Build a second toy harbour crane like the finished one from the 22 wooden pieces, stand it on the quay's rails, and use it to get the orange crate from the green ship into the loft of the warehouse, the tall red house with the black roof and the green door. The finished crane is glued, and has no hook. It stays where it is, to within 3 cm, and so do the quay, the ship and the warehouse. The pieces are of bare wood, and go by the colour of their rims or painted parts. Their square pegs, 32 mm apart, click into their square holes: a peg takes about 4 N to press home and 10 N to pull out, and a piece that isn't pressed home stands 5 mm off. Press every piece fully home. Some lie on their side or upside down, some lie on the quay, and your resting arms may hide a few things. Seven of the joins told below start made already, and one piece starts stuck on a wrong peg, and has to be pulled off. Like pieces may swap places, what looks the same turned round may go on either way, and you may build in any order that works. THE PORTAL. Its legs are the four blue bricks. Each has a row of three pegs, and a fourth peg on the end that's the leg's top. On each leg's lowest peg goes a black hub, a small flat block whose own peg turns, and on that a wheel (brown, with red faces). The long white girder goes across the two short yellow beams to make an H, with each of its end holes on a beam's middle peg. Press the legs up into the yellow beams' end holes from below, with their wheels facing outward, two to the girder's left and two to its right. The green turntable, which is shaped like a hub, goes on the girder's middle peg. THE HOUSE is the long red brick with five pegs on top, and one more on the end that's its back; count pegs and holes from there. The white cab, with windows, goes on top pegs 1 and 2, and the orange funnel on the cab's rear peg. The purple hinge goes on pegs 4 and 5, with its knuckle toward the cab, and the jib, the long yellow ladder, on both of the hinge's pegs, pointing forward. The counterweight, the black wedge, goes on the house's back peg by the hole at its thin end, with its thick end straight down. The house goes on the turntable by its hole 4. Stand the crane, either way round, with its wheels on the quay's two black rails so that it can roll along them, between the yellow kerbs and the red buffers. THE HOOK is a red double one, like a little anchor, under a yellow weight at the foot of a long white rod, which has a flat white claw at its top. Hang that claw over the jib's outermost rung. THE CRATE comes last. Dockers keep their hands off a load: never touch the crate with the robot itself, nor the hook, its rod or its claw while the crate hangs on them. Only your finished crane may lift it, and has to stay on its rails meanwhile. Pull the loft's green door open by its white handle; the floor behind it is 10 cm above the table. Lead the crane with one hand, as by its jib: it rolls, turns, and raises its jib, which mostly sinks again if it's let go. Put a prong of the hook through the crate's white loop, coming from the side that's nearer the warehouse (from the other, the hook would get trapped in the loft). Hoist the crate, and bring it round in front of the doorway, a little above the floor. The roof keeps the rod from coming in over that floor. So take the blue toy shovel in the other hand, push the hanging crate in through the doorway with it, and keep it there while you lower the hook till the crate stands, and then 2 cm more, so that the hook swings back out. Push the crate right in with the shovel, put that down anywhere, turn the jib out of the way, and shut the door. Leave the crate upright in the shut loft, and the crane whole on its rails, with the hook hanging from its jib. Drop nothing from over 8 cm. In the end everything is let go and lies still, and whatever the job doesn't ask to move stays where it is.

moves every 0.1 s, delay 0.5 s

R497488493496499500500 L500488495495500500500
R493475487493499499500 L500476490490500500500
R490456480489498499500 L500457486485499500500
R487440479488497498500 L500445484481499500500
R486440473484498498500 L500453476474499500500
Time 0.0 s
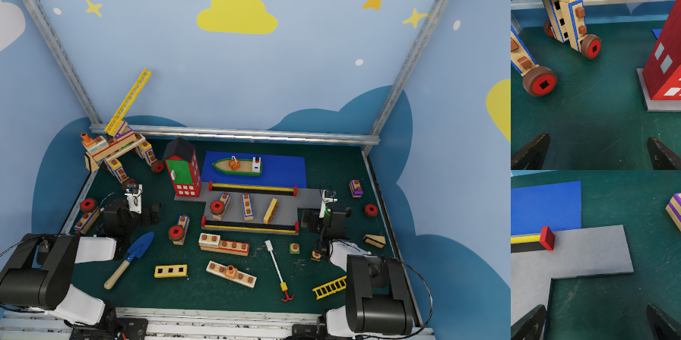C551 R565716370504561579599506490092 L412713378505548588600499494093

R486451463478498498500 L499467466467498501500
R487459456475498497500 L498476458463498501500
R489460453474499497500 L498475455463498501500
R491462455476500498500 L499476457466498500500
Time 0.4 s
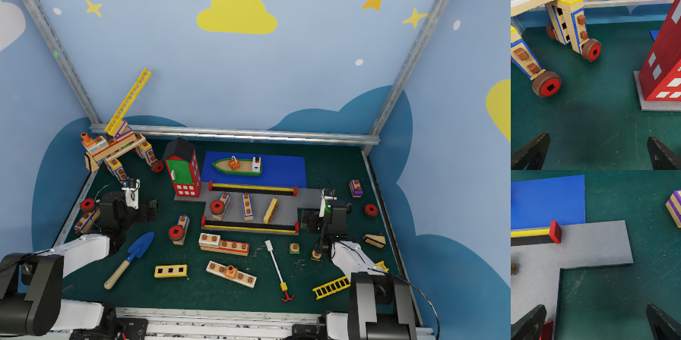C551 R563708366503565576600505492092 L412703377505553585600499494093

R493464458479501498500 L499481459468498501500
R498483467483502498500 L499498465475498501500
R501498476487502499500 L499506472482498501500
R503505483491502499500 L499511478488498500500
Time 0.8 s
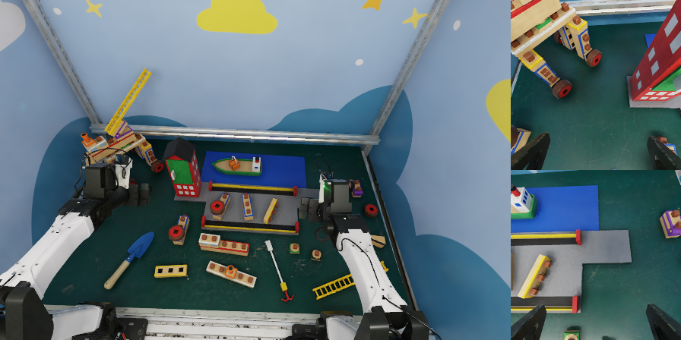C551 R557688361500575566600502496092 L411683374504568573600500495093

R502501491495502500500 L499506487493498500500
R501497496 L499502493496498500500
R501496498 L499501496497498500500
R501495499 L499500497
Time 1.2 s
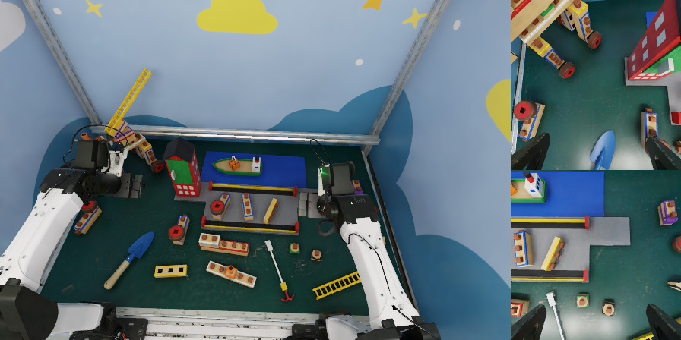C551 R554676353500584555600501498092 L411673368503583556600500495093

R501495500 L500499497
R501495500 L500498498
R501495500 L499498498
R501495500 L499498498
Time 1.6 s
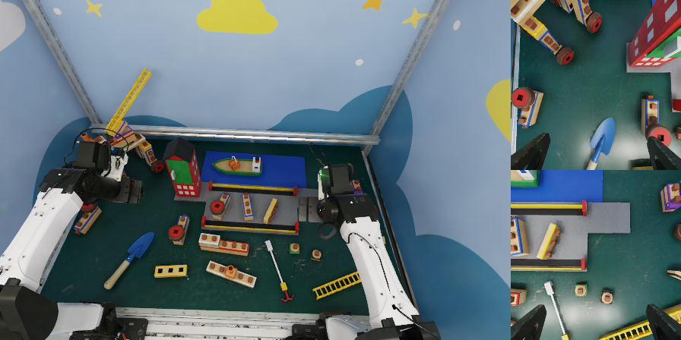C551 R554678350501587549600500498092 L411676364503586550600500496093

R500495500 L500498498
R500495500 L499497498
R500495500 L499497499
R501495500 L499498498
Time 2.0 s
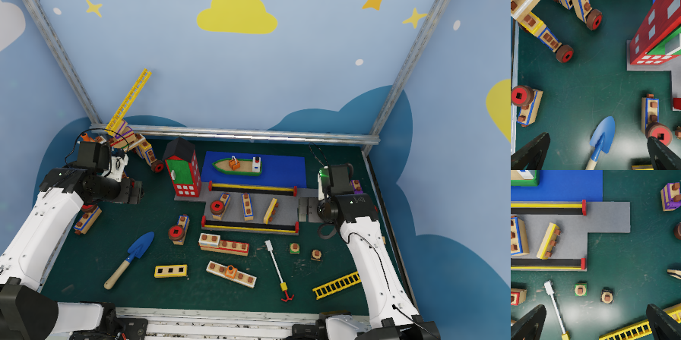C551 R554678350501587549600500498092 L411676364502587549600499496093

R501495500 L499497499
R493497496498497499500 L499497499
R484500492496492499500 L499497499
R474504486494486497469 L499497499
R468506483493482497469 L500497499
R465508481492479496484 L499498499
R465510479491478495500
R465512479491478495500
R466512478491477495500
R467511479491477495500
R467512478491477494500
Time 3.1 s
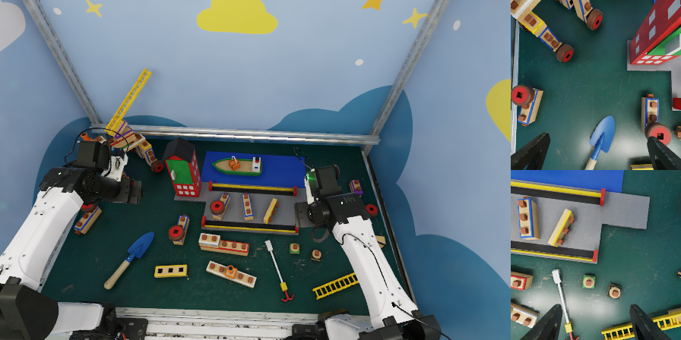C551 R545680346496590544599498512062 L411676364502587549600499497093

R466511478491477494500
R465510478492477495500
R465508479492477495500
R465508480492477495500
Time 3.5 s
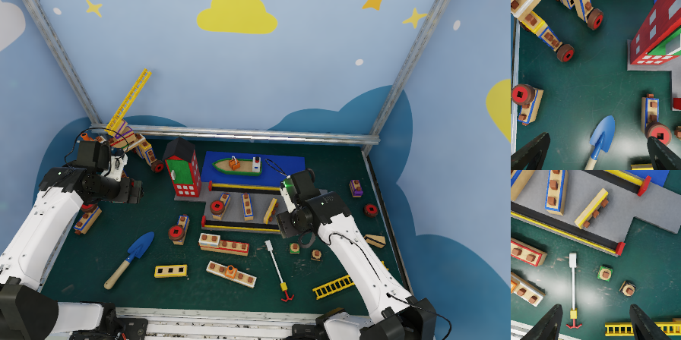C551 R534684341491593535593495535062 L411676364502587549600499497093

R464509479492477494500
R464511478492477494500
R465512477492477494500
R465512478491478493500
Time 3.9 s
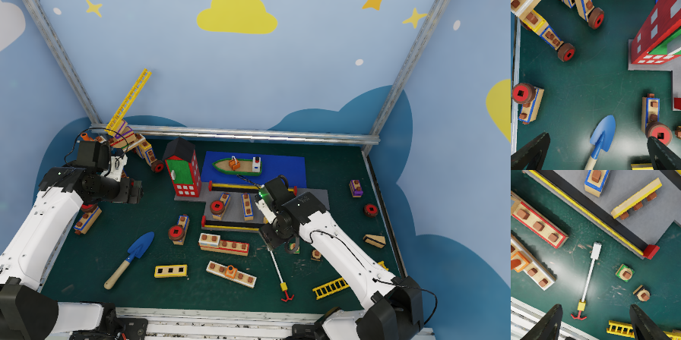C551 R522690336490597524581494558062 L411676363501587549600500497093

R477507484493484495500
R477508483493485495500
R478509481493484495500
R478509483494486495500
